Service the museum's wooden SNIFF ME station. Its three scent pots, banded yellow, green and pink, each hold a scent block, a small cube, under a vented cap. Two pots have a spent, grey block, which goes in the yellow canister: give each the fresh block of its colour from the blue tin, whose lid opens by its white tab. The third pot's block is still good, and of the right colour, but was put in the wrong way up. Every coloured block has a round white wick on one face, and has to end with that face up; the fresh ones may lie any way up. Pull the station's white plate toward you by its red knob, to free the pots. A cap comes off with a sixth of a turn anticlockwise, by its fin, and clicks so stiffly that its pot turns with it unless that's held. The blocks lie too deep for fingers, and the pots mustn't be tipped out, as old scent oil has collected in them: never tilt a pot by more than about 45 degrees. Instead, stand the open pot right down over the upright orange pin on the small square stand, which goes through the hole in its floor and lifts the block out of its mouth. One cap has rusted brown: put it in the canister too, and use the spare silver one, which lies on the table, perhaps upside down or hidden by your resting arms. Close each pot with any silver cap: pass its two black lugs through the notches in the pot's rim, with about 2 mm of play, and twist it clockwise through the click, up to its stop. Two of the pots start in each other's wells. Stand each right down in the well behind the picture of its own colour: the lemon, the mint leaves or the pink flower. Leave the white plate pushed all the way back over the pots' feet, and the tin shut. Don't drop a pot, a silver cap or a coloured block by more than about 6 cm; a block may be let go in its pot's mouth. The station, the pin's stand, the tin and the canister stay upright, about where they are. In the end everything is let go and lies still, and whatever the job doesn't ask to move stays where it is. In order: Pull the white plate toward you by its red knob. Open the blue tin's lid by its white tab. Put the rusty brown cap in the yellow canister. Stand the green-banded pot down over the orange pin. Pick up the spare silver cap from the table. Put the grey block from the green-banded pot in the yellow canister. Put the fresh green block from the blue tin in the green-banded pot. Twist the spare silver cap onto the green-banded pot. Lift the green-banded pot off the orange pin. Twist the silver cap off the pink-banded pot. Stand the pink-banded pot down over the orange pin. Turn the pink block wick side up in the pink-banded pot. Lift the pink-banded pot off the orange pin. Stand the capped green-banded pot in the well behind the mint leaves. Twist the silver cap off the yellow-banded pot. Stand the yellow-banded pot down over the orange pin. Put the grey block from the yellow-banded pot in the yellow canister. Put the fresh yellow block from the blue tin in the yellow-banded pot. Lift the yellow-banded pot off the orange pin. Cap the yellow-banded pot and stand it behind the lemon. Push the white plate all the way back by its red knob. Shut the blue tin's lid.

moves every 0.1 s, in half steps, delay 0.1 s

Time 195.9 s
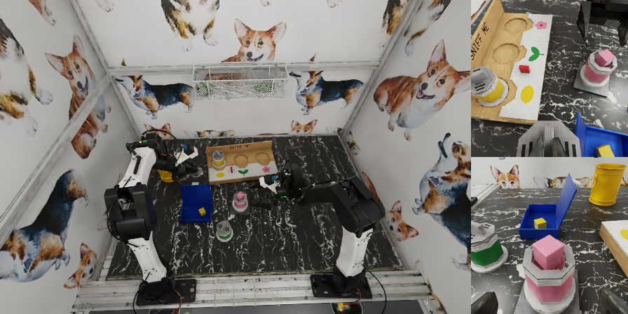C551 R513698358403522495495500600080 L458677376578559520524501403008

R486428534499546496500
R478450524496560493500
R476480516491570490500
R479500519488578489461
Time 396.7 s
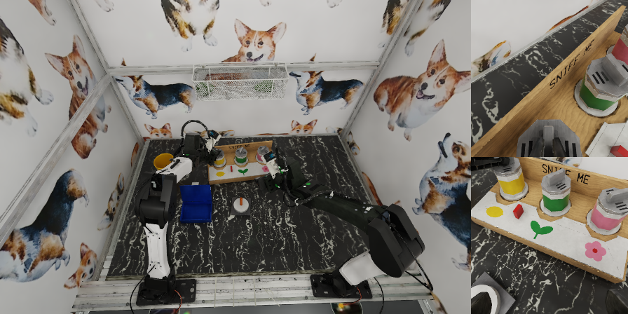C551 R526685376456558568584500555090 L477695416555553565576501435008

L499518492498500501493
L501514489503500501493
L501514485505500503493
L499512484505498503493
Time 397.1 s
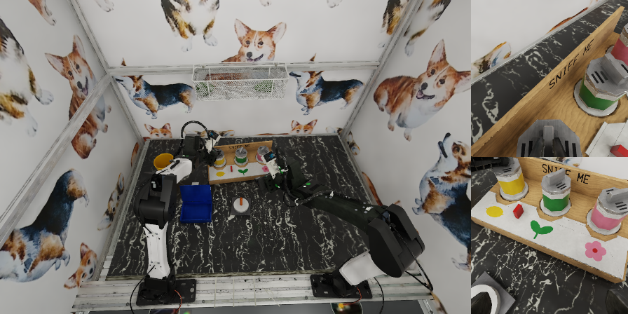C551 R526685376456558568584500555090 L476695416555551566576503435008

L498512480
L500508479
L500508481
L499510485
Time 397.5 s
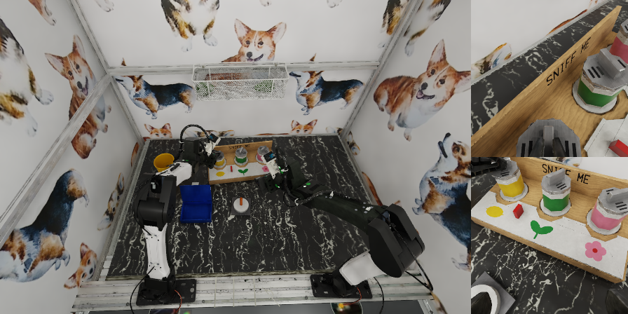C551 R526685376456558568584500555090 L476695414555549568576505435008

L498516488489500504493
L499522490482500504493
L499520496482500502493
L497520503482500502493
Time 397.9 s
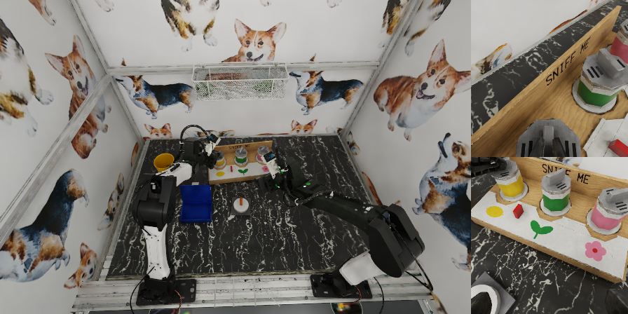C551 R526685376456558568584500555090 L476695414555549568576505435008

L499520503484500501493
L501520502486500502493
L502520499490500501493
L501518497490500501493
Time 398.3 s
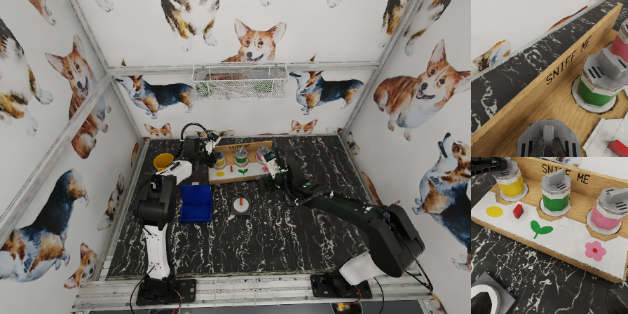C551 R526685376456558568584500555090 L476695414555552566576503435008

L499518498490500501493
L499518498490500501493
L499518498490500501493
L501518497492500501493
L501518497490500501493
L501518497492500501493
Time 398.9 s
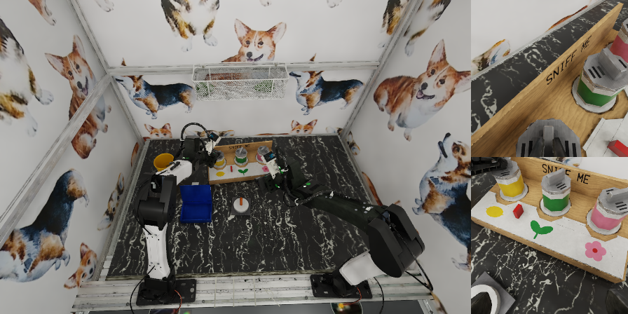C551 R526685376456558568584500555090 L476696414555552566576502435008

L499518498492500501493
L499518498492500501493
L499518498492500501493
L501518497492500501493
L501518497492500501493
L501516497492500501493
L499516498492500501493
L499516498494500500493
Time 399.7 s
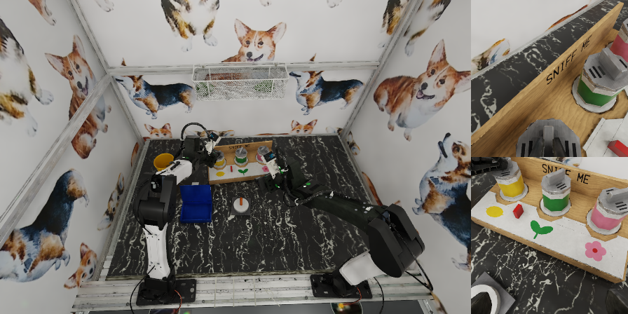C551 R526685376456558568584500555090 L476696414555552565576502435008

L501516497494500500493
L501516497494500500493
L501518497494500500493
L501516497494500500493
L501516497494500500493
L501516497494500500493
L499516498494500500493
L499516498494500500493
L499516498494500500493
L501516497494500500493
L501516497494500500493
L501516496494500500493
L499514496494500502493
L503518491492512502493
L507520483492524502493
L505518488494528502493
L500516494494526502493
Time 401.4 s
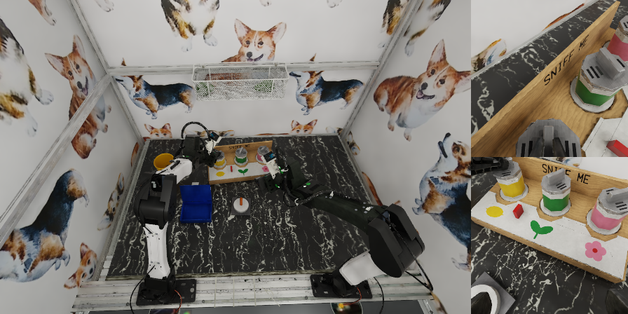C551 R526685376456558568584500555090 L477696415557553563573502432008

L500516494496520499533
L501516491496514501533
L501514489496508501524
L498514492496506501500
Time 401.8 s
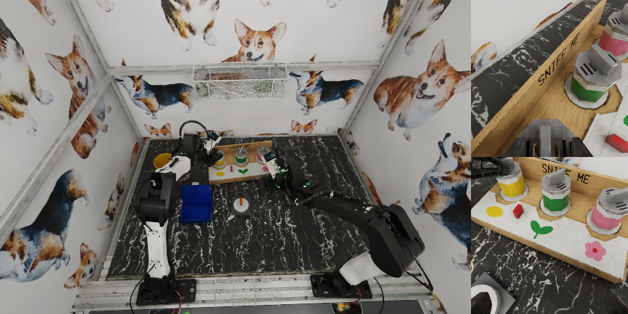C551 R526685376456558568584500555090 L477696415562553557567501426039

L496512495
L496512495
L495512497
L495512497
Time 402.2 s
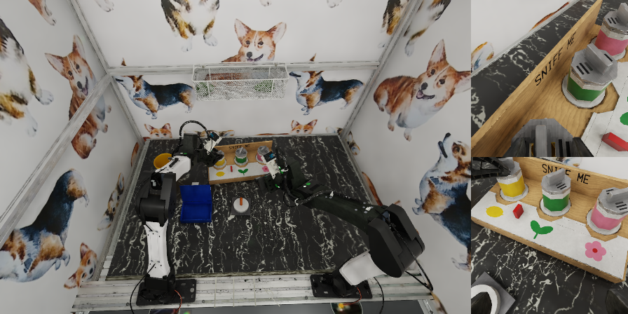C551 R526685376456558568584500555090 L478696414563553556566500425040

L485506486489498504500
L477498474479494507500
L459482457466482513520
L443468441458468518520
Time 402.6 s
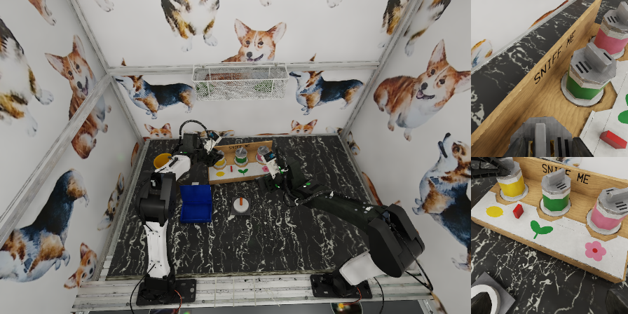C551 R526685376456558568584500555090 L477696413562557554567497426049

L430464414445452526511
L424462395437444531500
R492508515497516499500 L424470382430438536500
R485518530493530498500 L425482373424436537500
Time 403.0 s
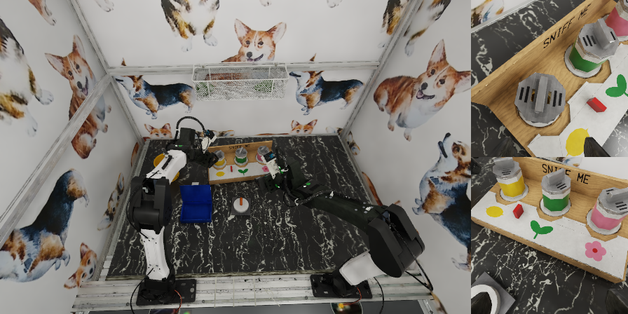C551 R527685376456559568584500554090 L469691404545574550581489442059

R452528552488540495500 L428494364418434537500
R423532561488544495500 L428498355416434538500
R405530569488544495460 L429494365419436537500
R403532570487546494460 L433500377423440536500
